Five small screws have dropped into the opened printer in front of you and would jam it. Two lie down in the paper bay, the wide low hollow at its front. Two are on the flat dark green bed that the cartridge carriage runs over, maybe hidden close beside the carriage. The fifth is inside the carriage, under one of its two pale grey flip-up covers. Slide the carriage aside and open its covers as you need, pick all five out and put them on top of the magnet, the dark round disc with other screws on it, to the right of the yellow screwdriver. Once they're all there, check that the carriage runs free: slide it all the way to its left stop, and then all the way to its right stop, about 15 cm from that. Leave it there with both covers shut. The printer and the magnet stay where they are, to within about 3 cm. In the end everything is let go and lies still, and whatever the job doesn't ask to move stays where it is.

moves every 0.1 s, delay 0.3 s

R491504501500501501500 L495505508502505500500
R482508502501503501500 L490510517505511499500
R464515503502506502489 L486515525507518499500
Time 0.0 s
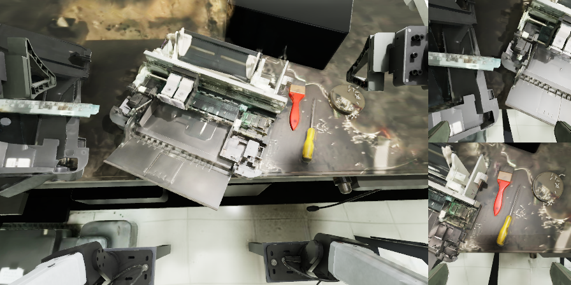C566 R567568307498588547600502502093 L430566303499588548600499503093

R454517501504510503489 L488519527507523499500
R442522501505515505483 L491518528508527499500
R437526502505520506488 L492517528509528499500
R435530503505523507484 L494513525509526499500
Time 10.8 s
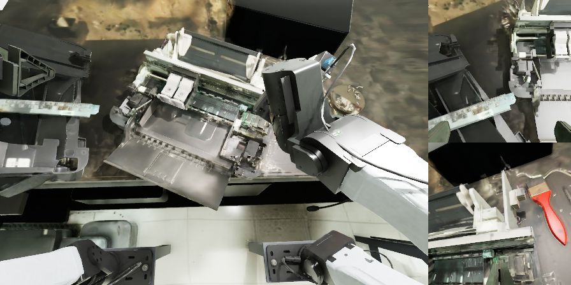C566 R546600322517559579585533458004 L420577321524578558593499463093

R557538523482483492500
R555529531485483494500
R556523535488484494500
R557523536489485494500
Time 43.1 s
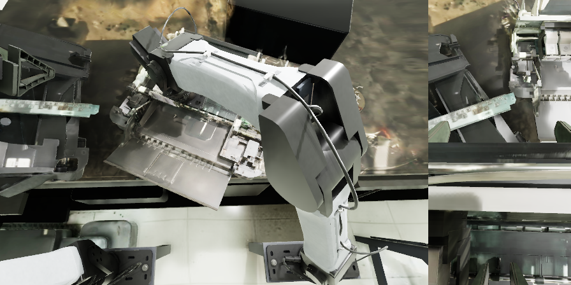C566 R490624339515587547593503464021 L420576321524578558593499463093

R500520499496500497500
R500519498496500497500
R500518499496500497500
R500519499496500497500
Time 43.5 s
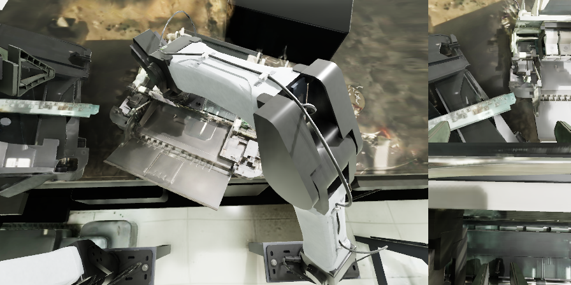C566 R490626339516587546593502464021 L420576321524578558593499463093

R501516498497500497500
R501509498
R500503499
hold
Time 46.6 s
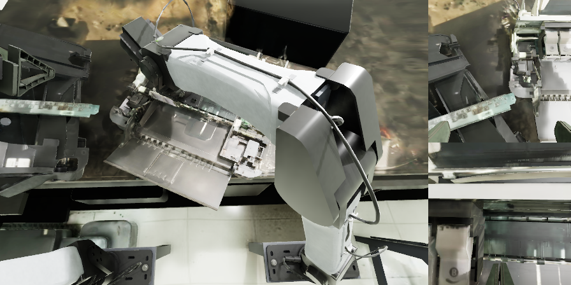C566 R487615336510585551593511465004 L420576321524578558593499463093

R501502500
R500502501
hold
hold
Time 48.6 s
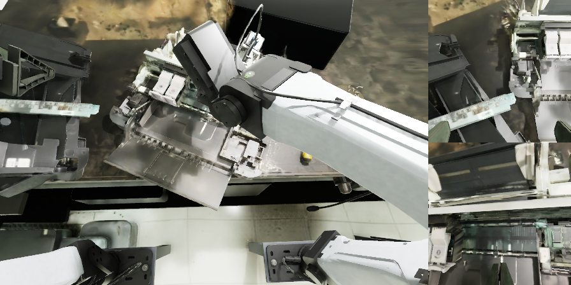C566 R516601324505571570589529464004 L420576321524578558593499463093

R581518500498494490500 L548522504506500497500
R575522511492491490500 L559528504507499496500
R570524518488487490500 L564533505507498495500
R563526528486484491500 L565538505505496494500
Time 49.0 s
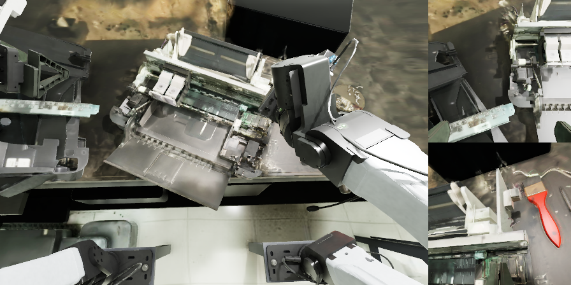C566 R549603323517563576586529458004 L428581325525573564592503461093

R560524536486483492500 L562541505504494493500
R559512546491483493500 L554540505504493494500
R562507550493485493500 L547539504504492495500
R560509547494486493500 L534538505500492497500
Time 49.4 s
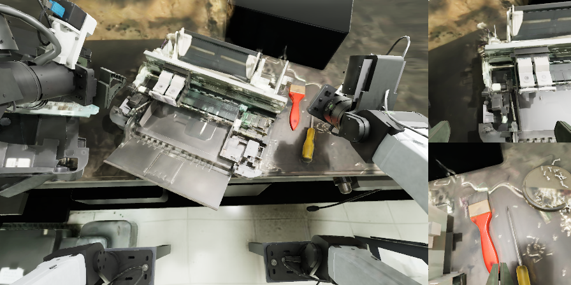C566 R577614328522573564588513454004 L452591329531562572590505457093

R558511544493487493500 L524541507494492499500
R545520533492488496500 L511542508490493501500
R535528526492490499500 L504538508490494502500
R517532514492492502500 L500527506493496502500
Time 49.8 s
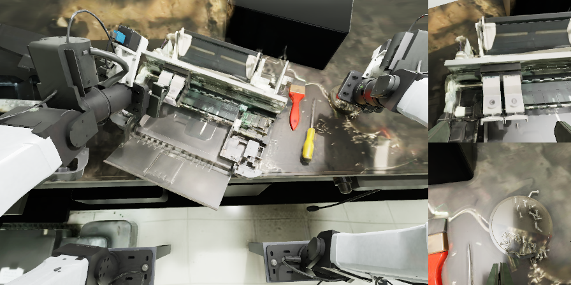C566 R599619342524578558591502459004 L468601332534556576591502458093

R506532508493493504500 L501517506496497502500
R500522505496494505500 L501506505
R501514507498495504500 L502500505
R502505507500496503500 L501497504
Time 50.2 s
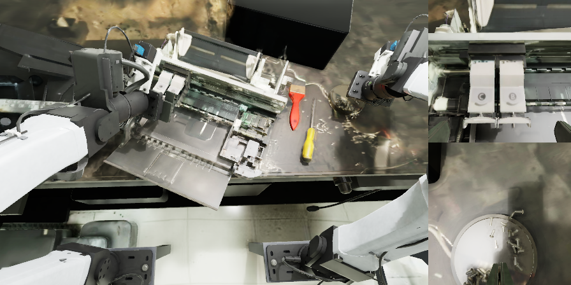C566 R607630345522584550593497463004 L469613334530564570592499462093

R502501508501497503500 L502497504
R502499507501497503500 L502497504
R502500507501497503500 L502497504
R502500507501497503500 L501497504
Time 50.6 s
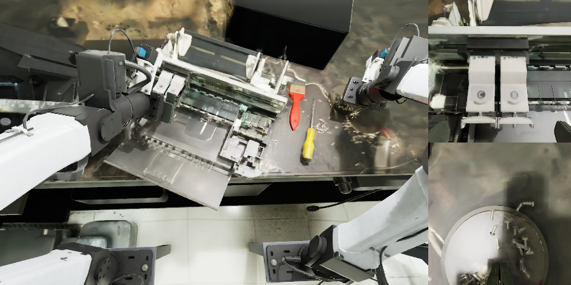C566 R607634345521585548594497465004 L469613334530565570593499462093

R502500507501497503500 L500497503
R502500505501498502500 L500496503
R500500503 L500497502
R499500502 L501498502
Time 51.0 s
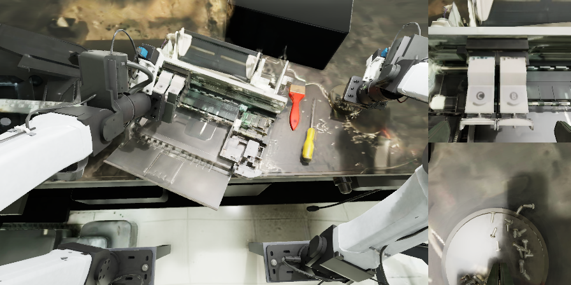C566 R607634346519586548594498466004 L469614334528565570593500463093

hold
hold
hold
hold
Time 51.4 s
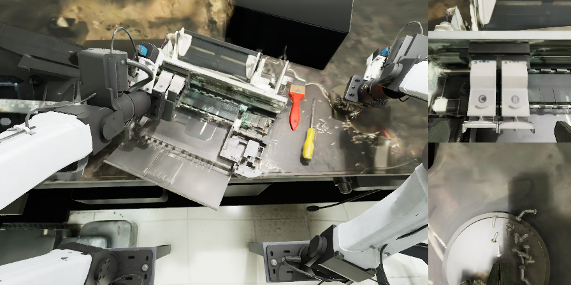C566 R607634347517585549594500467004 L469613335528564571593500463093

R500500500500500500514 L499507500499500500500
R501500500500500500509 L499513501497500501500
L498519500495500501494
R501500500 L497520501495500501494
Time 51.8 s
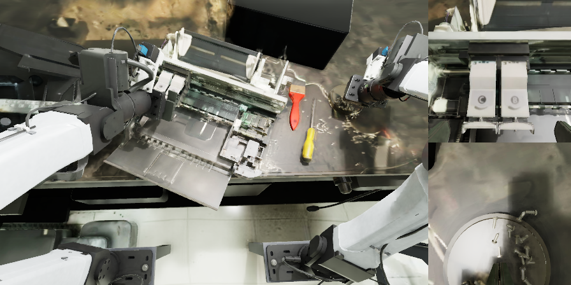C566 R607634347517585549594500467008 L469613335528564571593500463093

R501487501503500498500 L497515501497500501500
R501475502506500497500 L497510501498500501500
R502465503508500496500 L497506500
R502455504510500495500 L497503500
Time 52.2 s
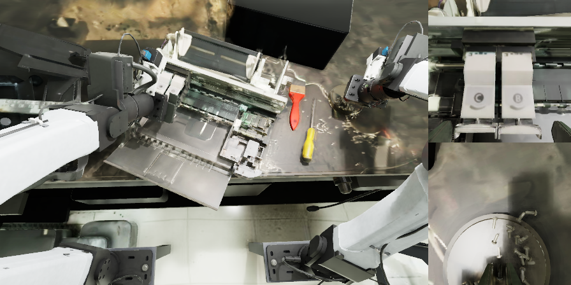C566 R607634347517585549594500467013 L469619335528568568593499463088

R502456504510500495500 L497501500
R502464503508500496500 L497501500
R501475501506500497500 L497501500
R501481501504500498500 L497501500
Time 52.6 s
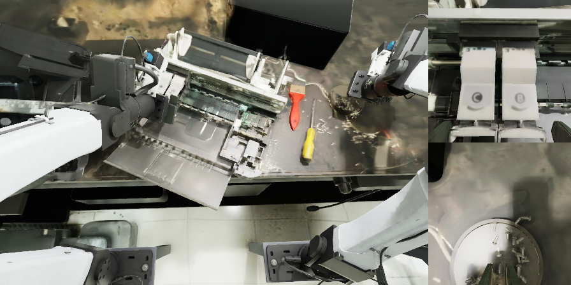C566 R608627348519582554594499467013 L469620335528568567593499463088

R501482501504500498500 L498501500
R501481501504500498500 L498501500
R501481501504500498500 L498501500
R501481501504500498500 L498501500
R501484501504500498500 L498501500
R501490500
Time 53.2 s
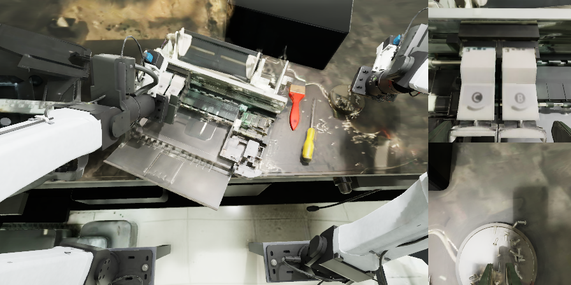C566 R608624348520581555595499467013 L469620335528569567593499463088

R500497500
hold
hold
hold
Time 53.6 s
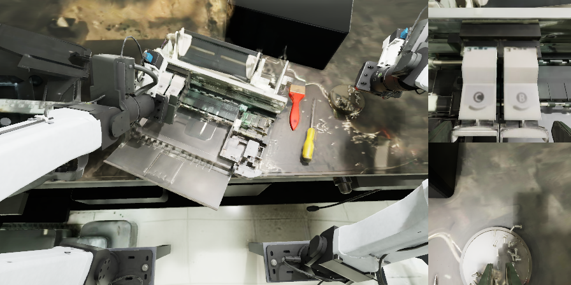C566 R608620349521579558594498467013 L469620336527569567593500463088

R499502500
R499502499
R499502499
R499503499
R499503499
R499503499
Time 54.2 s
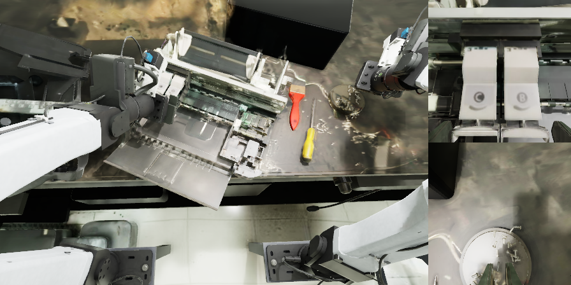C566 R608620349522578558594498467013 L469620336527569567593500463088

R499503498 L500501499500500500495
R499503498 L500501499500500500495
R499503498 L500500499500500500495
R499503499 L500501499500500500495
R499503499 L500501499500500499495
R499503498 L500501499499500500495
R499502499 L500502498499500500495
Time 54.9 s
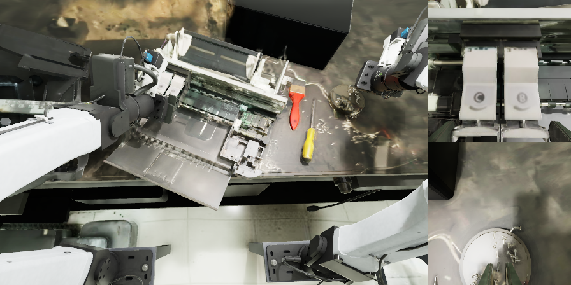C566 R608620349522578558594498467013 L469620336527568568593500463080

R499502499 L500502498499500500495
L500502498499500500495
L501501498499501499495
L502501498499501499495
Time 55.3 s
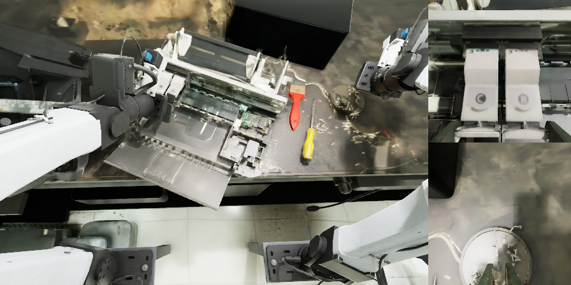C566 R608620349521579558594498467013 L468620336527568568593500463074

L502501498499501499495
L502501498499501499495
L502492499495501501509
L502482500490501503500
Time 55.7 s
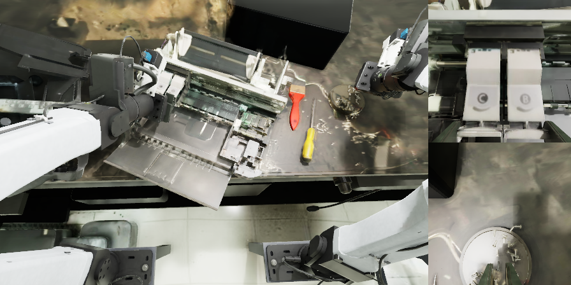C566 R608620349521579558594498467013 L468620336527568568593500463072

L504473505488501505500
L505468510489501505500
L506468518490500506500
L509465523492500507500
